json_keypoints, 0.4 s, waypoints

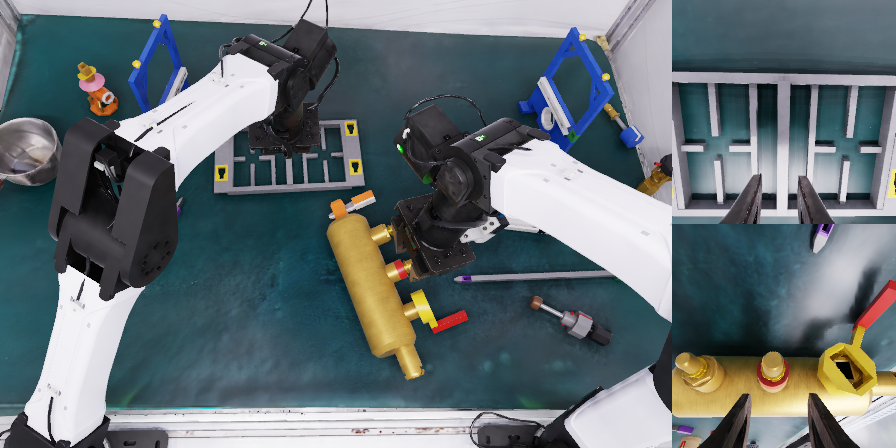R 244 -118 87, -8 19 -98, -95 -32 1, 43. L 460 62 53, 28 0 -96, 7 -100 2, 23. Camera -14 21 724, 44 -5 -90, -2 -100 5
{"right": {"points": [252.8, -139.8, 204.4, 273.5, -107.4, 86.5, 213.9, -127.7, 87.3]}, "left": {"points": [426.1, 61.2, 168.2, 461.0, 40.2, 53.3, 458.1, 83.2, 52.6]}}

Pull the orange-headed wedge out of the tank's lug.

{"right": {"points": [254.1, -133.9, 184.9, 276.9, -100.5, 67.6, 217.5, -120.4, 67.2]}, "left": {"points": [425.9, 61.3, 168.1, 461.0, 39.8, 53.3, 458.1, 83.6, 52.6]}}
